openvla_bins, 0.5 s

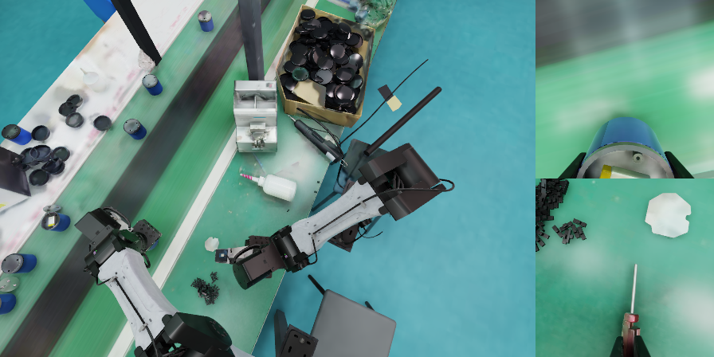R -59 223 712, -47 29 83, 2 -94 34, 10. L -354 176 725, -22 15 96, 62 -74 25, 58. Camera 778, -2 -32 -95

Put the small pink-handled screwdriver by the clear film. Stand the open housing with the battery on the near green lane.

128 128 128 127 127 128 91 127 128 128 129 127 129 233
